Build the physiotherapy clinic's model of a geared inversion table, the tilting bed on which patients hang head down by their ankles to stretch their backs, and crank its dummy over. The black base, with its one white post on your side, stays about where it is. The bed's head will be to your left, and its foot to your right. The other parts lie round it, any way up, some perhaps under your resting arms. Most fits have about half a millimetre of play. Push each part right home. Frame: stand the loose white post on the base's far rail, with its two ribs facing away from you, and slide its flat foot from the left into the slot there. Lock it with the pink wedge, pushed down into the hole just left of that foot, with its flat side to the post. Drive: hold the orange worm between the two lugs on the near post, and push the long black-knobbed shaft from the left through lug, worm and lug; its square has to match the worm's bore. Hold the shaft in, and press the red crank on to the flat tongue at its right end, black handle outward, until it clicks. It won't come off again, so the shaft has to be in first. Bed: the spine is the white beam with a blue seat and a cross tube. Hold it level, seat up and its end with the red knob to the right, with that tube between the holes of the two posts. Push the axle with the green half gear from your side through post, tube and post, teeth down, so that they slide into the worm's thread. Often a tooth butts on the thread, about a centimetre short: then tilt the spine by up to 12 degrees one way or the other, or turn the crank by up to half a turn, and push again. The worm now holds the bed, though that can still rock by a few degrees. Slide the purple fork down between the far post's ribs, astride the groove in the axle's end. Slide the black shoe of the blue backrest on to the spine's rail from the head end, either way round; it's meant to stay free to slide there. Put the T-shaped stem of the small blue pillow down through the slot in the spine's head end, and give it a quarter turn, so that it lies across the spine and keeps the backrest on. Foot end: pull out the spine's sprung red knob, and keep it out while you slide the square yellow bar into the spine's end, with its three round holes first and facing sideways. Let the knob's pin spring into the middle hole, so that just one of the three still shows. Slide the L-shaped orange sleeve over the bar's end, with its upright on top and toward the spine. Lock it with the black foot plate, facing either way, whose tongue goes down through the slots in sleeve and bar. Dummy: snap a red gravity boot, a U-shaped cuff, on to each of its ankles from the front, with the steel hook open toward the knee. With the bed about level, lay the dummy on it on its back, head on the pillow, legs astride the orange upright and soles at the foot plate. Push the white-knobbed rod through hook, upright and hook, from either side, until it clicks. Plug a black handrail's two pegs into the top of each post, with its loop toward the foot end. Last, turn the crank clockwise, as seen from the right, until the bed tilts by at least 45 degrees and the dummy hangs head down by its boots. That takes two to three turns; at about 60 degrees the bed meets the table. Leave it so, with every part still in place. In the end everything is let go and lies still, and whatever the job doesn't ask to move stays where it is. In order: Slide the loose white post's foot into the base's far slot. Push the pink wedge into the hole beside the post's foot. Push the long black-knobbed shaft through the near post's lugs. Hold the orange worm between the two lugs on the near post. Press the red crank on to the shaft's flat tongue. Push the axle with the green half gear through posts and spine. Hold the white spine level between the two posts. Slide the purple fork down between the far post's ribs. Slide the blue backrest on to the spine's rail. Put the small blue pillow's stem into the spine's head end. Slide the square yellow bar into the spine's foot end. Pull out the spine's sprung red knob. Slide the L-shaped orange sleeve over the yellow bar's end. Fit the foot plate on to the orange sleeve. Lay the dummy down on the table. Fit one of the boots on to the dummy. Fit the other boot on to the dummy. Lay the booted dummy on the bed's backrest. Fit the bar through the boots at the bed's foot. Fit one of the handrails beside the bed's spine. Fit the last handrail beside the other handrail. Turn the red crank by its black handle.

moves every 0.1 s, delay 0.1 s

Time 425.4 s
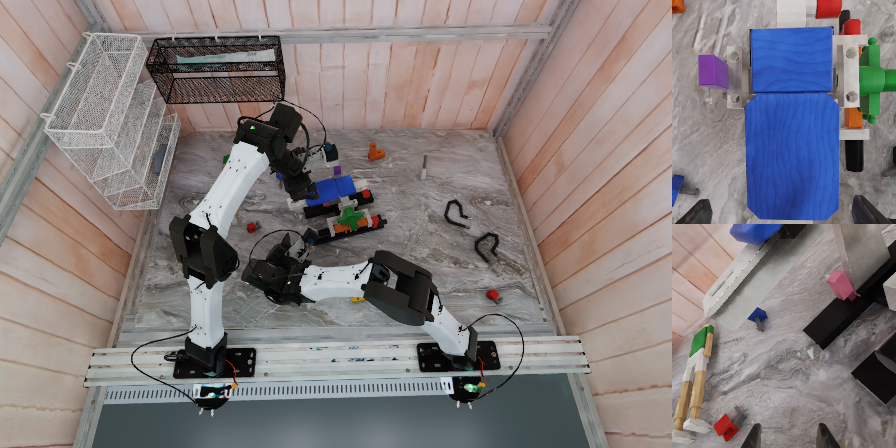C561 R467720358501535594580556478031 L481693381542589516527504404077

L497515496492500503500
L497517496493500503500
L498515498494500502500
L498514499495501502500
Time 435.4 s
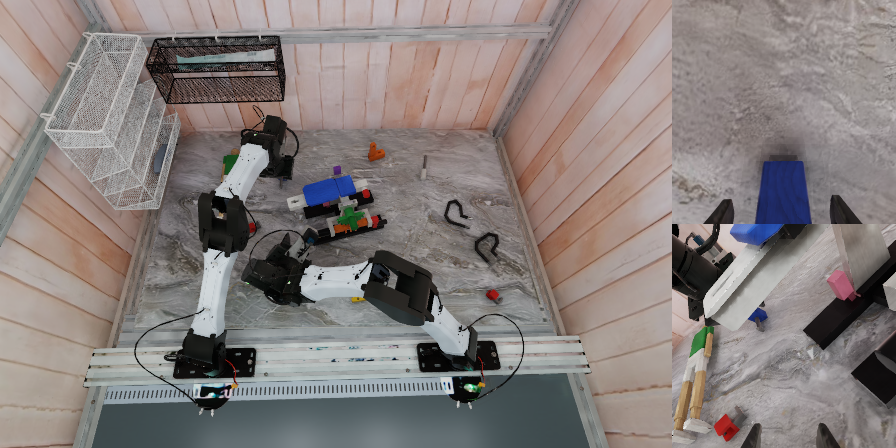C561 R467720358501535594580556478031 L451736421503594534599500489053

L500504500
hold
hold
L500499500500501500460
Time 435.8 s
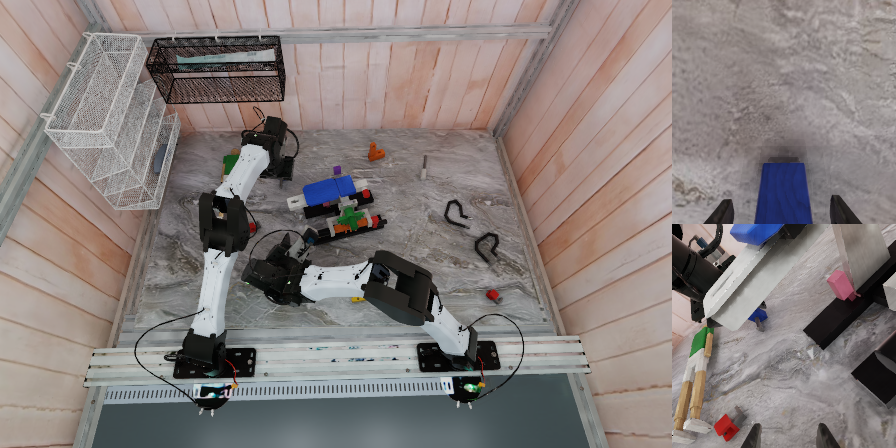C561 R467720358501535594580556478031 L451737421503594533599501489053

L500499500500501500460
L500500500500500500466
L500500500500500500474
L500500500500500500474
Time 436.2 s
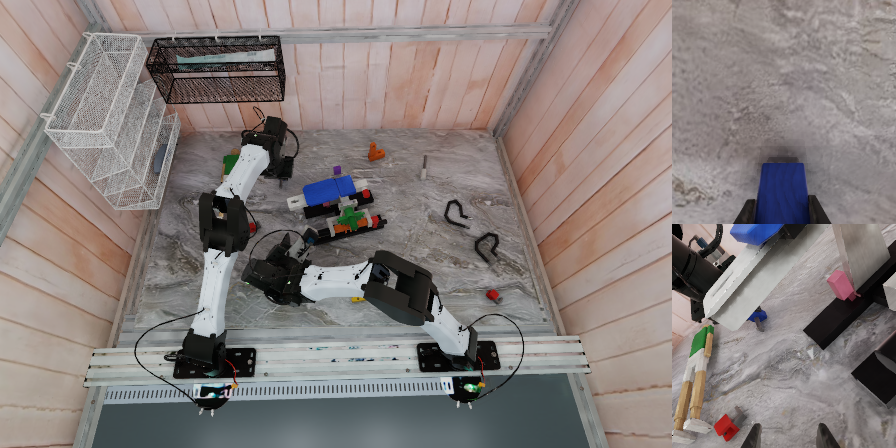C561 R467720358501535594580556478031 L451737421503594533599501489027

L500500500500501500474
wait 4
L505490499
L509480498502502499490
L509466495502502498490
L510456490502503497490
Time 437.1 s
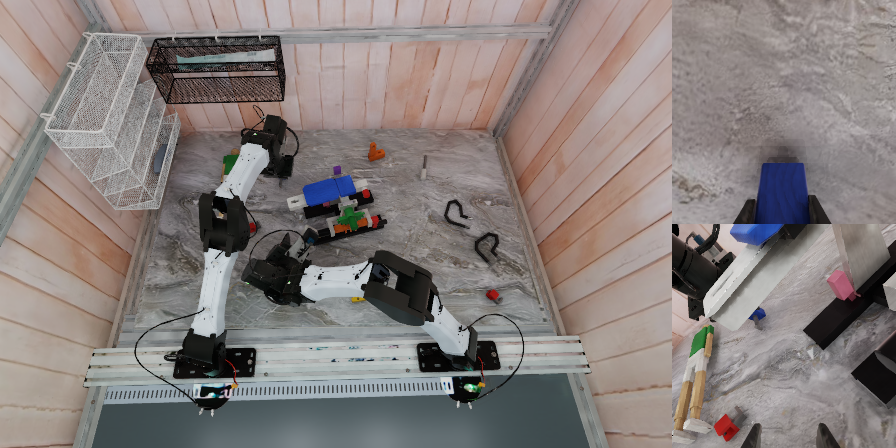C561 R467720358501535594580556478031 L451736421503594533599501489027

L505445487505504494490
L499439486508505491490
L499433482511508489490
L504429485516509487490
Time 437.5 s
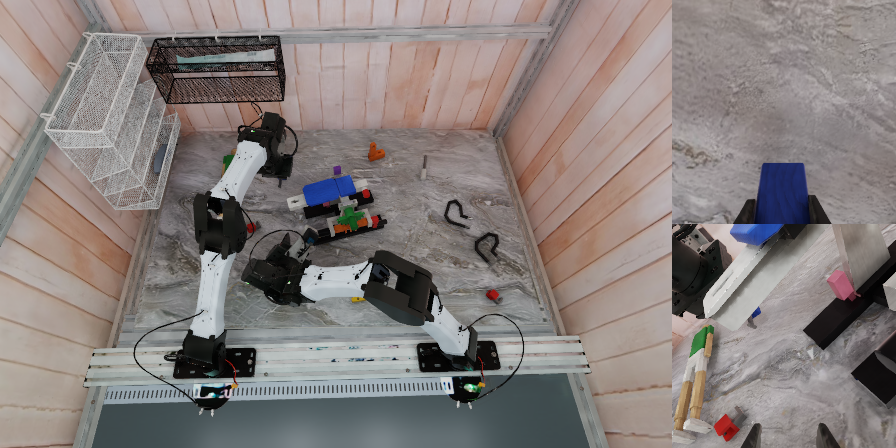C561 R467720358501535594580556478031 L452728415507595531599498486027

L505433486518510485490
L508439485519511484490
L511443484520512482490
L512445484521512481490
